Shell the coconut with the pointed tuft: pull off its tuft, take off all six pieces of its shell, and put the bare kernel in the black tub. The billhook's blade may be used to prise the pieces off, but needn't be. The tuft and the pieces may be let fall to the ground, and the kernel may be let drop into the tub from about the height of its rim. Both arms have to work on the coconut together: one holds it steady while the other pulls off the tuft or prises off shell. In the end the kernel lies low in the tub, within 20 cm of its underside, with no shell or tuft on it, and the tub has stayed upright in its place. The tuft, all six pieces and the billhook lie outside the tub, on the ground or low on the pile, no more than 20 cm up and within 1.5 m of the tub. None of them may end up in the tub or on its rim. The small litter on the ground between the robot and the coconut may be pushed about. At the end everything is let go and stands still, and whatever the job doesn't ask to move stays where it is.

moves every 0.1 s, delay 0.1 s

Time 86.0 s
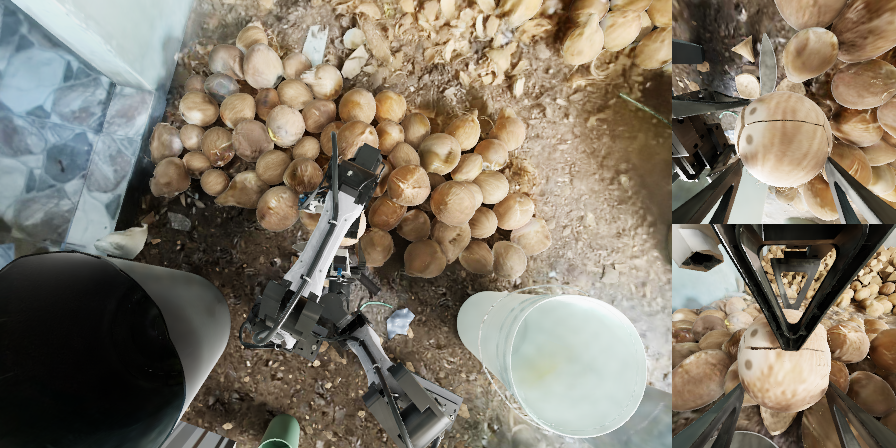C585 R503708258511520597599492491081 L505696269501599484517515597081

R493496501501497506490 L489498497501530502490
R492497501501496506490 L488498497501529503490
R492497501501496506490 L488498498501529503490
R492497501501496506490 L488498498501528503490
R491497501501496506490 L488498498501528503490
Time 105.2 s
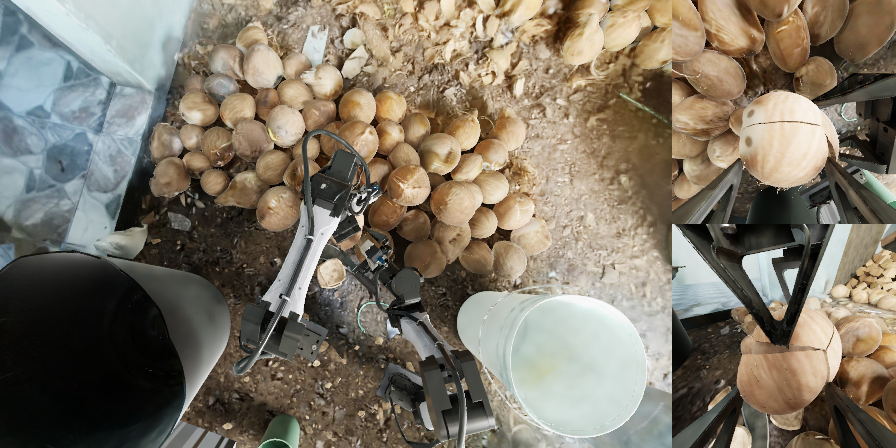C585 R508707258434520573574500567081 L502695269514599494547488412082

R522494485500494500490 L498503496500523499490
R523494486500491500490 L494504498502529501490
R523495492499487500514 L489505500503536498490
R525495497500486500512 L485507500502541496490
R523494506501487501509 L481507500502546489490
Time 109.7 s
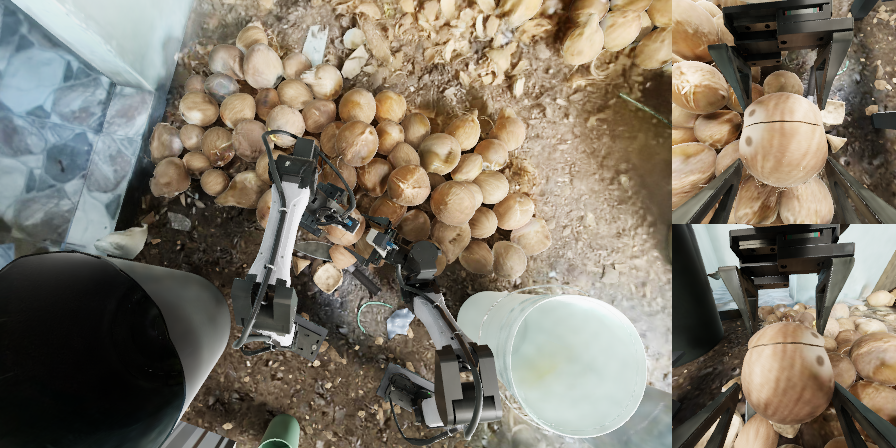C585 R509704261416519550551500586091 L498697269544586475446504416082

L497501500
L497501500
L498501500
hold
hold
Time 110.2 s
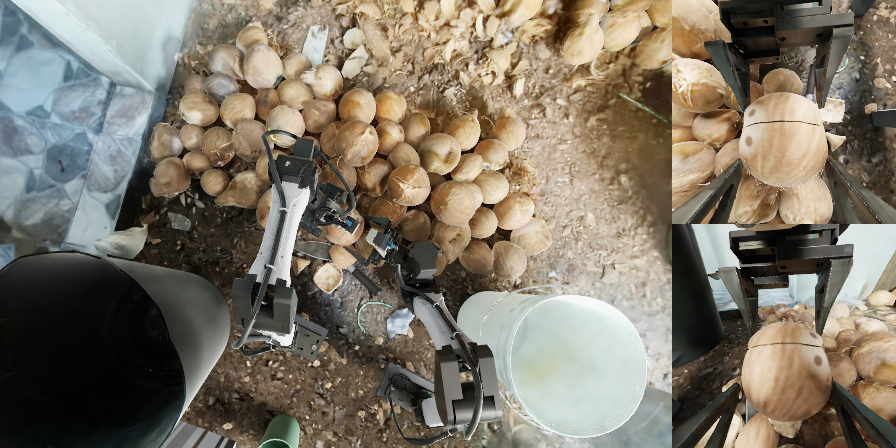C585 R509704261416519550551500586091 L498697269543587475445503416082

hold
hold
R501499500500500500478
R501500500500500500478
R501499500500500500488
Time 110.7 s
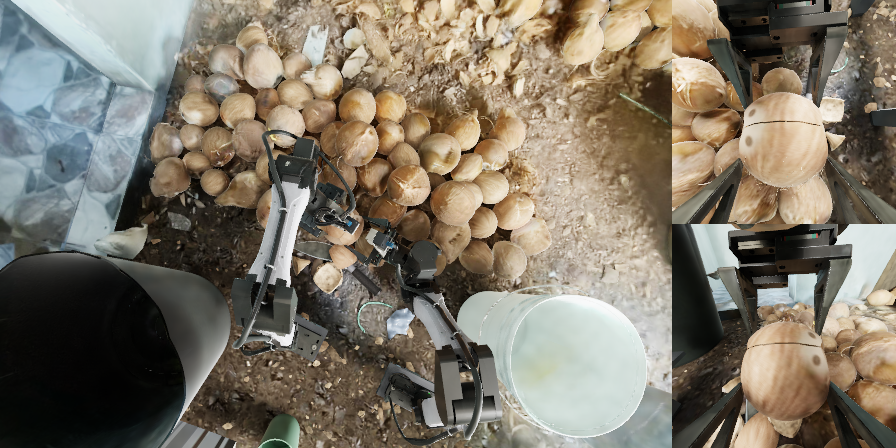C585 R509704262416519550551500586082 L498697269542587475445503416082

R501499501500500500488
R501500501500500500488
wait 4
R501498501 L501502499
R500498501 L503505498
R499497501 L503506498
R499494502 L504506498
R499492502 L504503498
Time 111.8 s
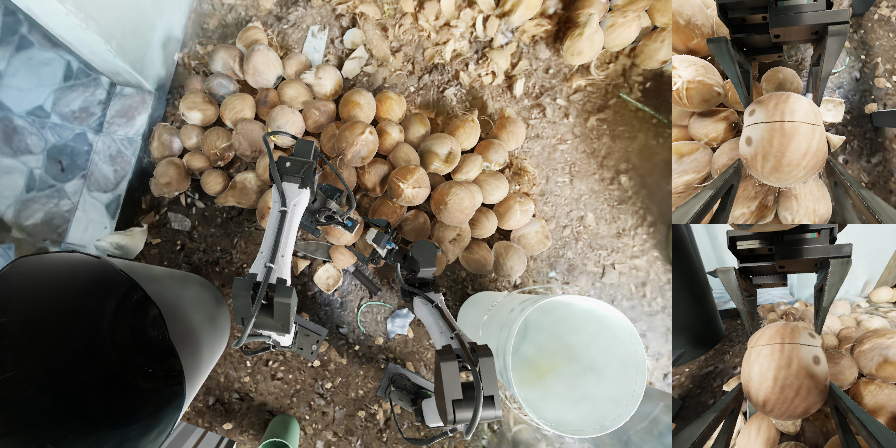C585 R509705261416521550551502586082 L498699269542587475446502416082

R499491502 L504502498
R499490503503501501490 L504501498500501500514
R499490503503501501490 L504501498
R499490502503500501490 L504501498
R498489500504499502490 L499502499500501502492
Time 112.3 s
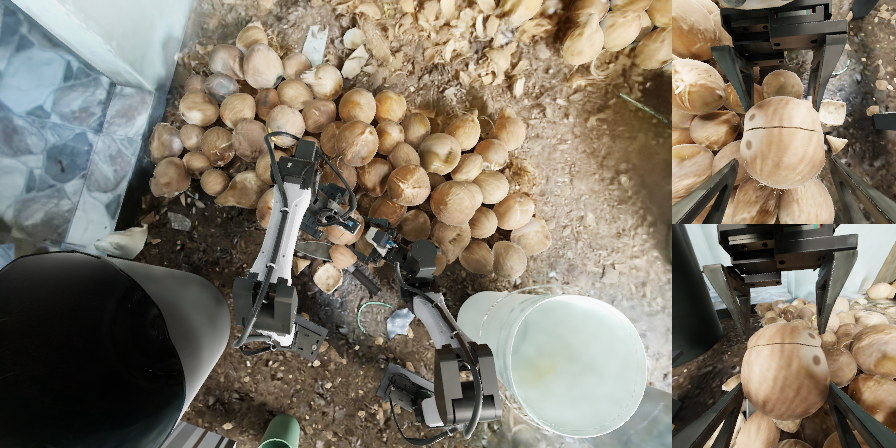C585 R509706262417522552553503584082 L499698268544586475446503416091

R497488499504498502490 L497503500501500502492
R497490499503498501490 L496503500
R498491499503498501490 L496503498499500503500
R498492499503498500490 L496503498499500503500
R499493499503499500490 L496502499
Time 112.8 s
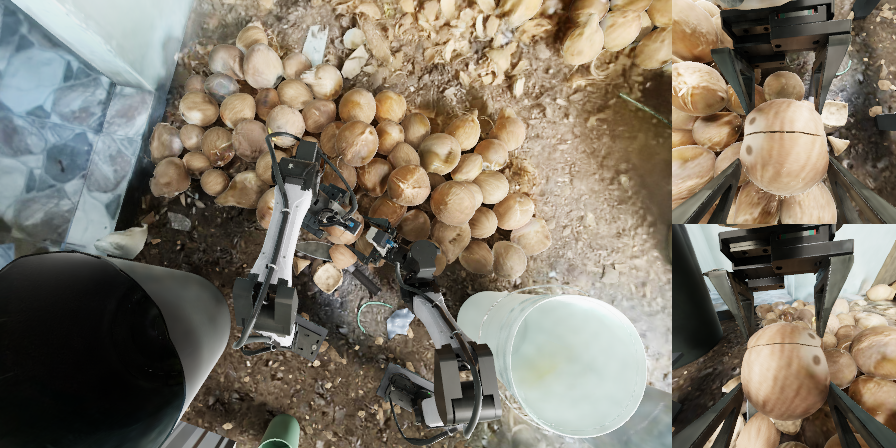C585 R509705262417520551553503585082 L500699268544586475445504416084

R499494500 L497502499
R499494500 L498501499
R500495500
R500495500
R500495501
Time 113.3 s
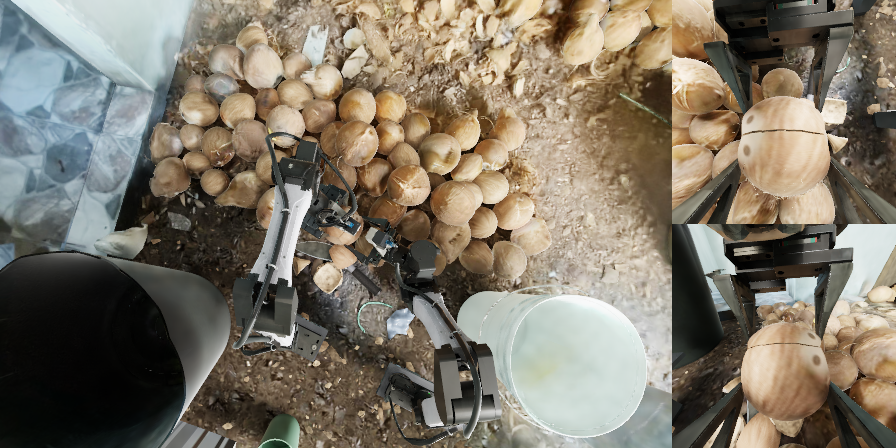C585 R509705262416520551552503585082 L499699268543587475445503416084

R500495501
R500495501
R501495501
R501495501
R501496501
R501498501
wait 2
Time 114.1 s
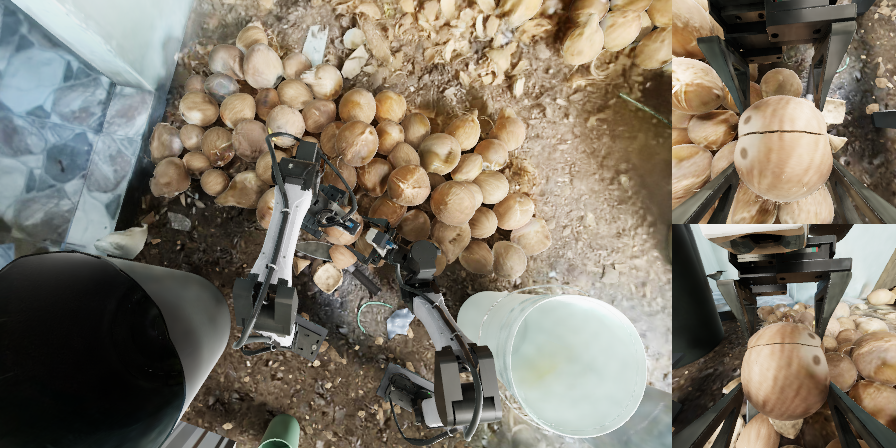C585 R508704262416519550552501586082 L499699268542587475445503417084

hold
L499499502
L498498502
L498498502
L499499502
L499499502500500500482
L499499502500500500482
L500499502500500500483
L500499502500500500484
L500499502500500500484
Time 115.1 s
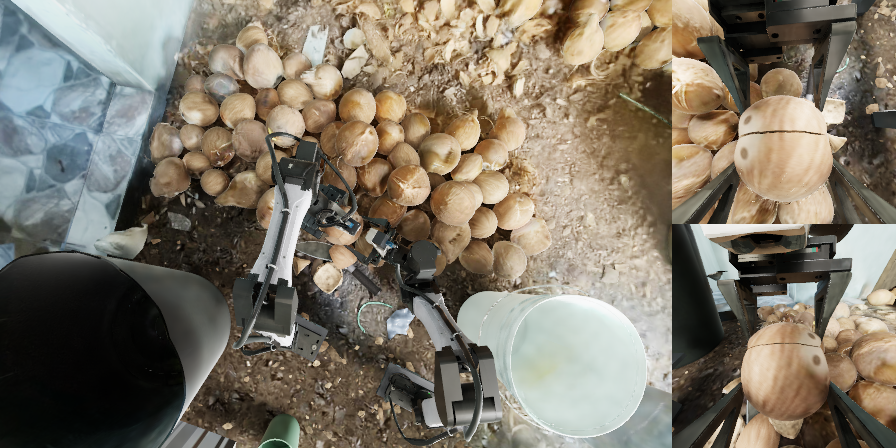C585 R508703262416519550552501586082 L499699268542587475445503417083

hold
hold
R500502500 L500501502
R500502500 L500501502
R500502500 L500501502
R500502500
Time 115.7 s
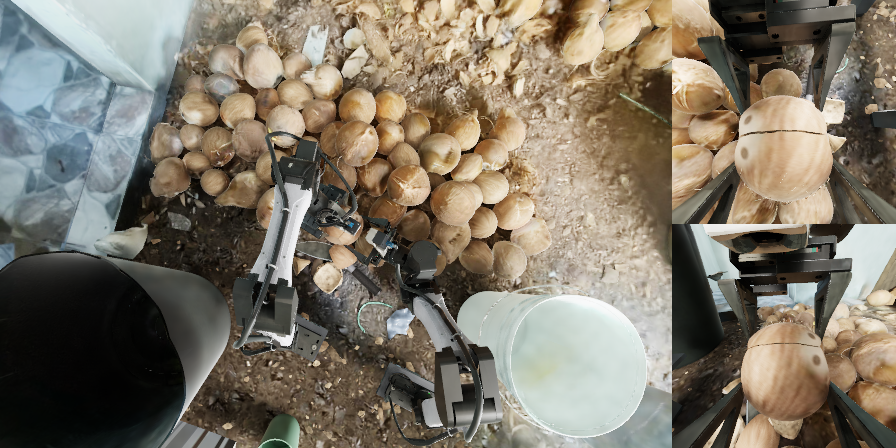C585 R508703262416519551552501586082 L499698268542587475445502417083

R500502500
hold
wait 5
R501503500 L499500500500500500514
R501503499 L498498501
R500504499 L498498501
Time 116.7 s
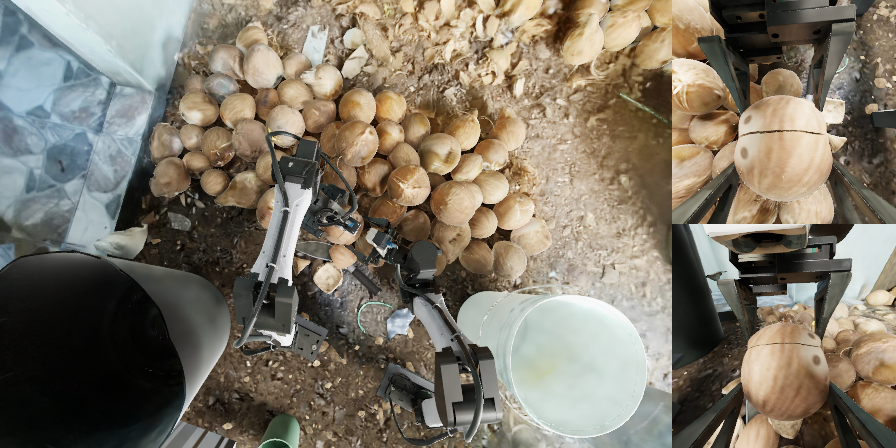C585 R509703262417519552553501585082 L499699268542587474445502417091

R499503498 L499498501501500499494
R499503497 L499498501501500499494
R499503497 L499498500
R499504497 L499498499
R499504498 L499498499
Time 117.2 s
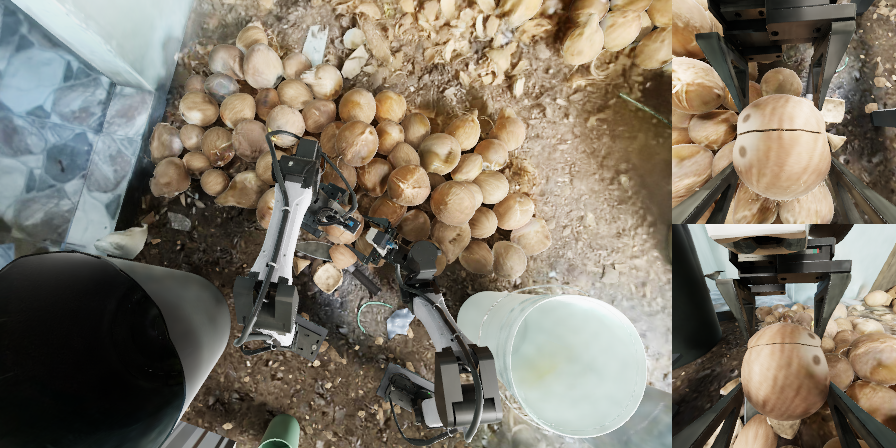C585 R509703262417519552553500585082 L498698269542587474445502417086

R499504498
R499504498
R499504498
R499504498
R499504498
R499504498
R499504498
R500504498
R500504498
R499502498
R499501498
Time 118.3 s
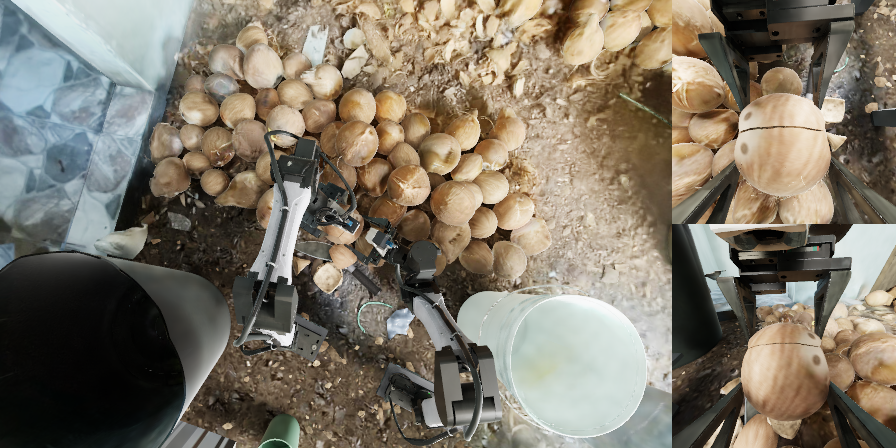C585 R509703262416519551552500585082 L498698269542587475445502417086

hold
hold
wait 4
L500500501
L500499501
hold
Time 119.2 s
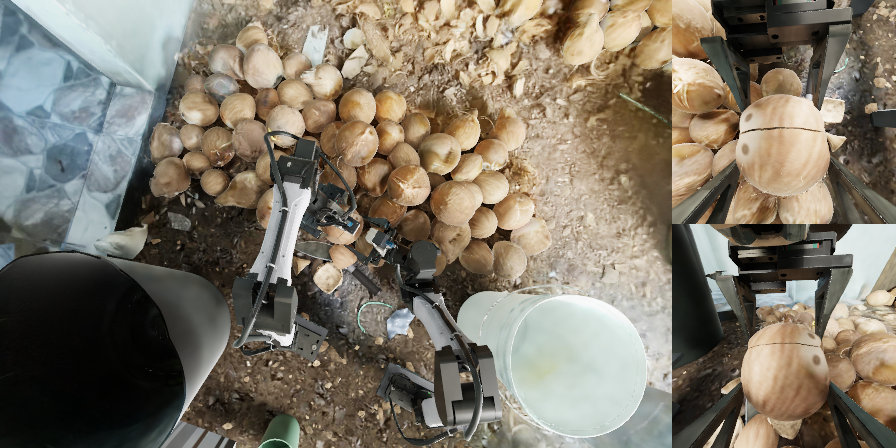C585 R508703262416519551552500585082 L498698268542587475445502417086

hold
L500499502500500500480
L500499502500500500480
L500499502501500500485
L500499502501500500485
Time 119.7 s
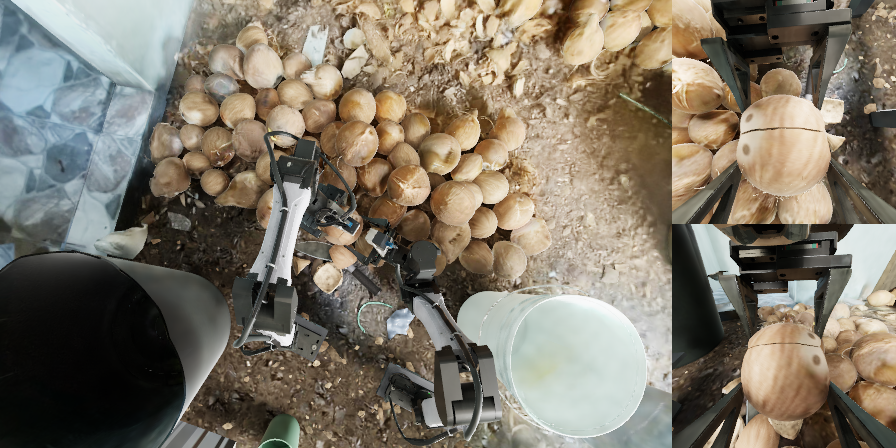C585 R508703262416519550551501586082 L498698268542587474445502417082

L500499502501500500485
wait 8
L500499501498496501490
L500499502496491502490
L500500502495487503490
L500500502493483504490
L500500501492481505490
L500500502490478505490
L501500502490476505490
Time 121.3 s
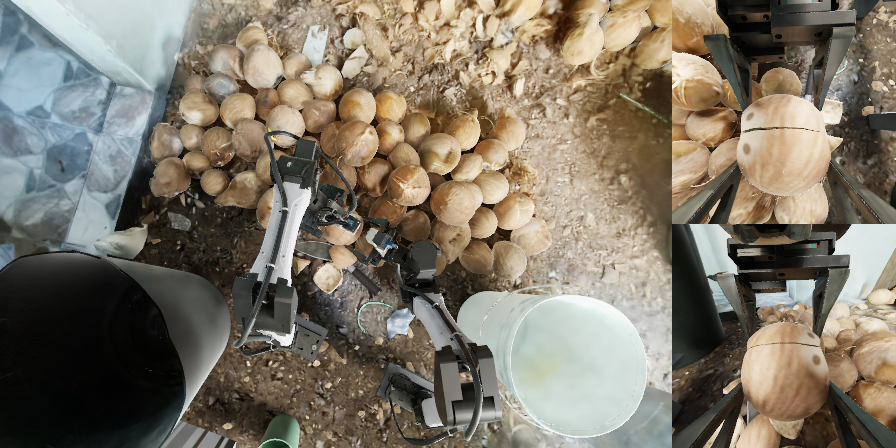C585 R508703262416519550552502586082 L498698268542587474448500415082

L501499502489474505490
L502499501490476505490
L502499501490477504490
L502498501491479503490
R498500499 L503498501493483501490
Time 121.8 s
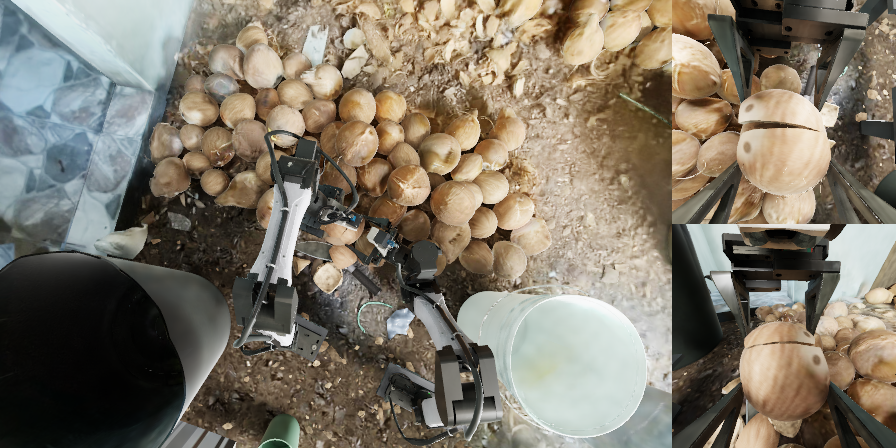C585 R509703262417519552553501585082 L497698269540588475459493409081

R498501498 L506497500496489498490
R498502498 L507497499497493497490
R498502498497499501490 L506497498498496497490
R498502498497499501490 L505497497499499497490
R498501498 L504498497
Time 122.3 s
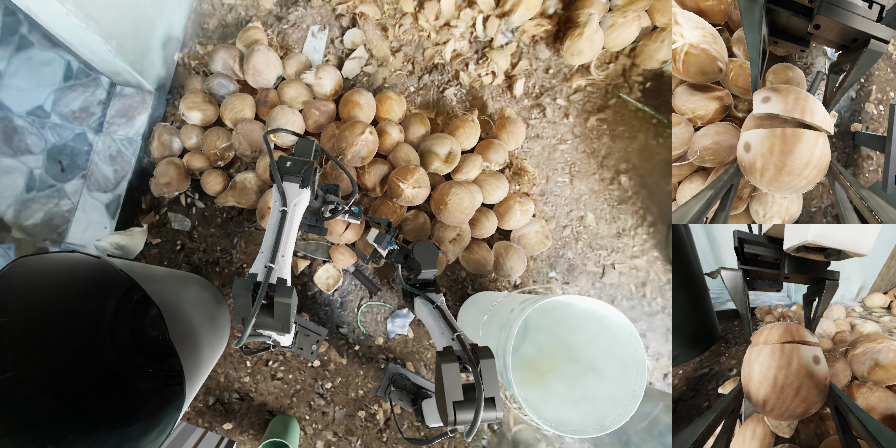C585 R509703262417519552553498585082 L498698270541588476471488405081

R498501498 L502499498
R498501499 L500499498
L499500498
L499500498
L499500498
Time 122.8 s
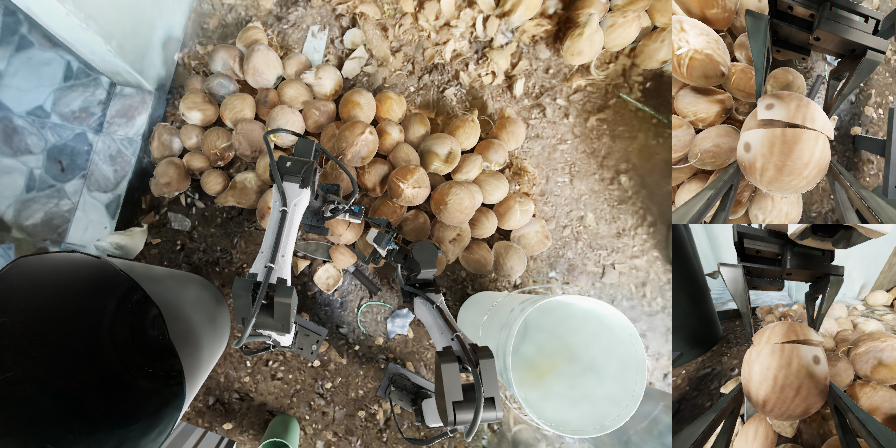C585 R509704262416519551552500585082 L498698269543587476471488405081

hold
hold
hold
hold
R504499499
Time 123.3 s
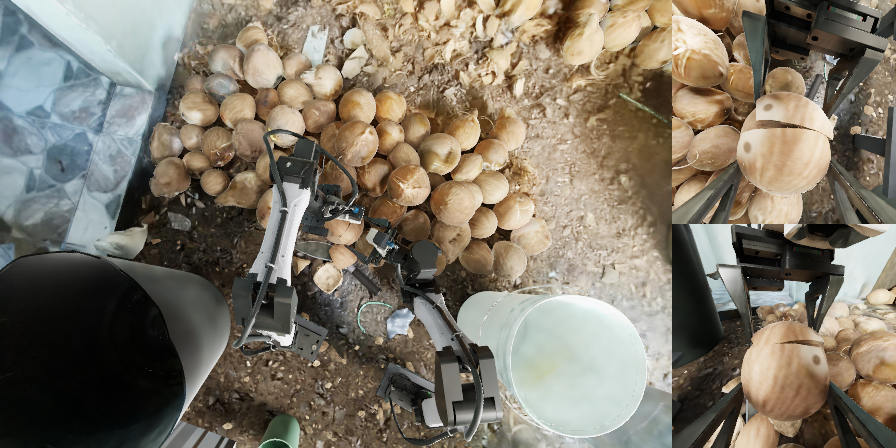C585 R509704262416520551552501586082 L498698269543587476470488405081

R507499497
R515498493
R522498488
R527500486
R529501487
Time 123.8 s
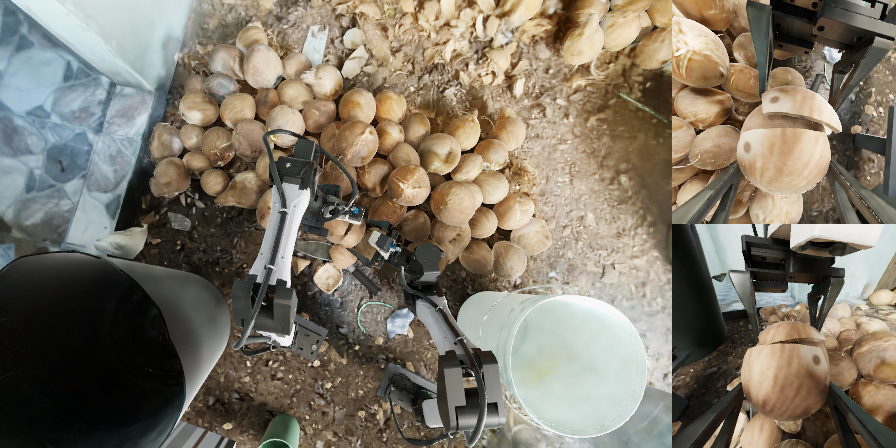C585 R512702259415519550551502586082 L498698269543587476470489405081

R521503490
R513503493
R508504496
R508504497
R508504498
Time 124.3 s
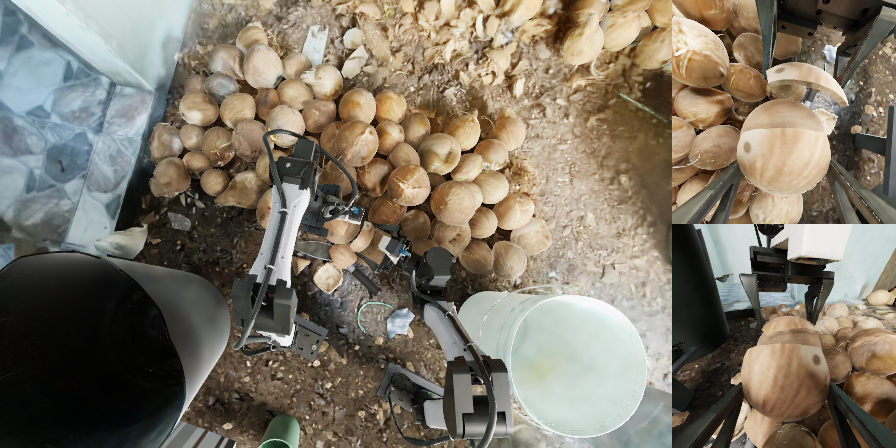C585 R515702257415519549550502586081 L498698269543587476470489405081

R509504498
R507503499
R504502499
hold
hold
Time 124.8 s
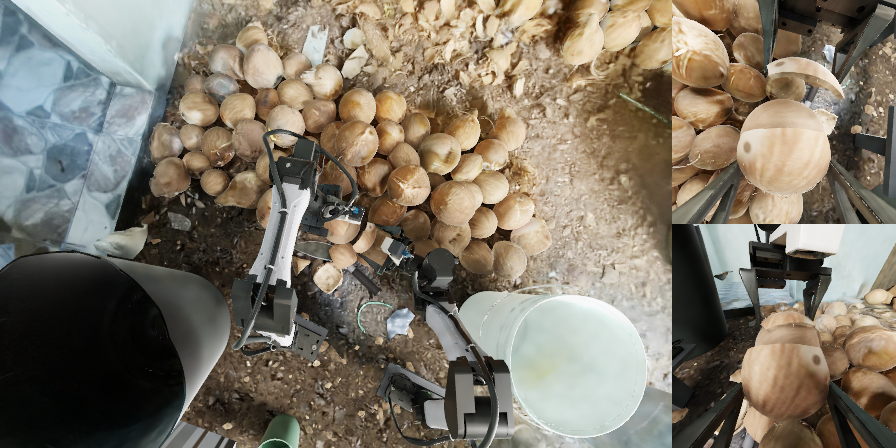C585 R517703256416519550551501586081 L498698269543587476470489405081

hold
hold
R502499499500500501514
R504499499500500501511
R505495503502501503508 L501492504504499501490
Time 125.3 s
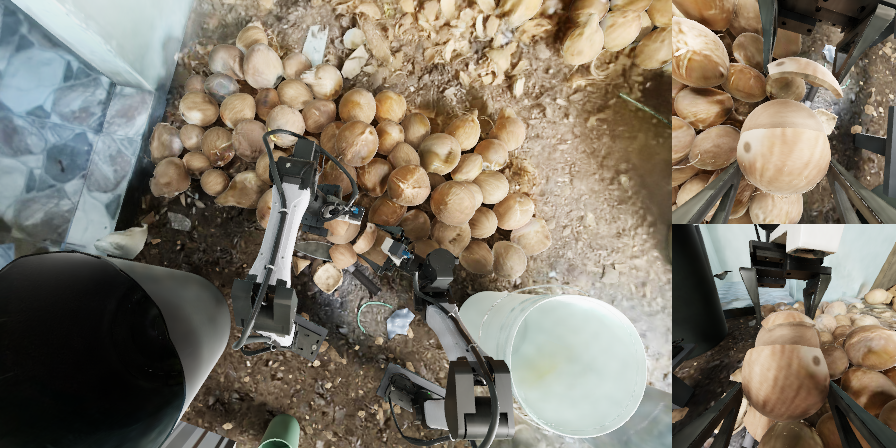C585 R517703256416519550551501586087 L498698269543587476470489405081

R504490508504502505500 L502483508510499501490
R504487514503503508500 L503469514518499501490
R504489518501503511500 L504457519525499502490
R504492524499504512500 L504451521528499502490
R503493529498504513500 L505449523529499503490
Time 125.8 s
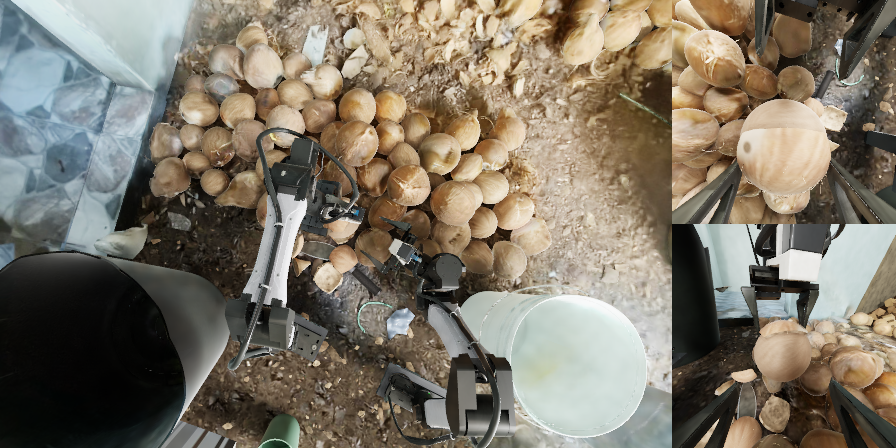C585 R519694260416506554554491584091 L498690272542590491471504404081

R501489532498504514500 L505448525529498503490
R499487535499505515500 L505446527530498503490
R497487538498506515500 L505445527530498503490
R495486541498506515500 L504443528531498503490
R490483542499506515500 L504441528532497503490
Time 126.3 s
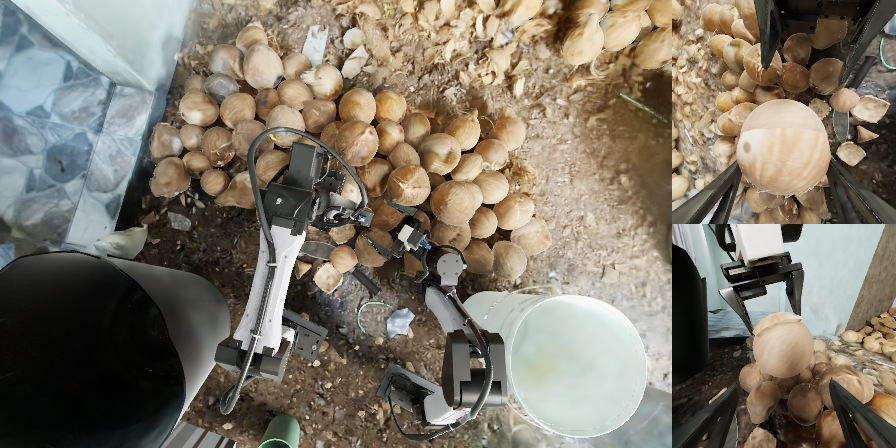C585 R521684271419487557558492581091 L500673279541588524470538412081

R486480542500506516500 L503439527532497503490
R484478543501506516500 L502437527533496503490
R484476545501507516500 L502435527534496503490
R486479541501507515500 L500440524531496503490
R487483536500506514500 L499446520527496503490
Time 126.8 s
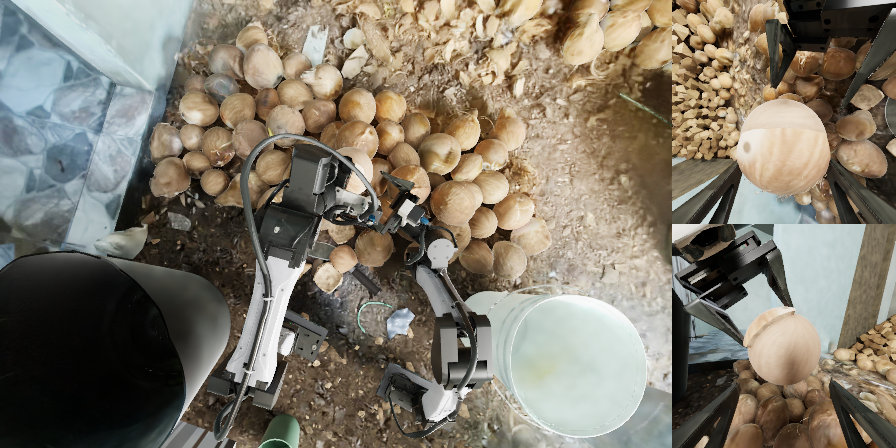C585 R515670285424470558562493578091 L503657287539575553470565430081

R492496527498505510500 L497459515519497503490
R495506519496503507500 L497468511514497503490
R496512513495503505500 L497473509512497502490
R496513511495502505500 L498472509511497502490
R495513510495502504500 L499473508511497501490
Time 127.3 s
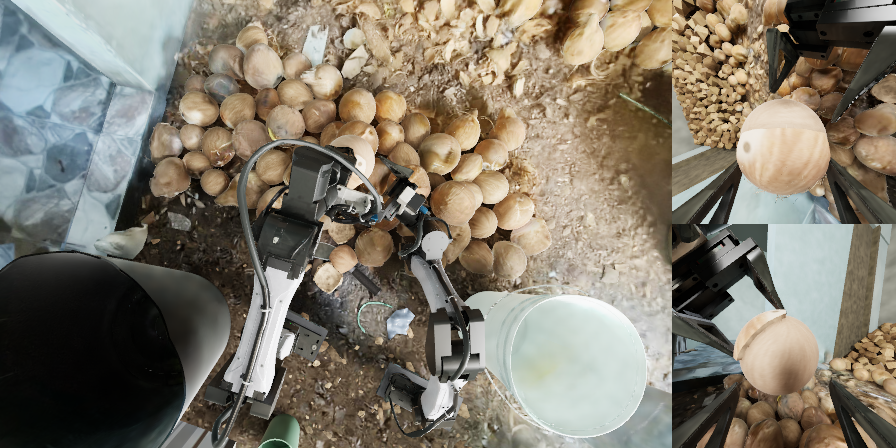C585 R515666290428465559565495576091 L502654289538572559469570435081

R495513510495501504500 L499472508511498501490
R495511507496501503500 L499476507510498501490
R497506504 L498481505507498500490
R499500502 L498489502504499500490
L499496501
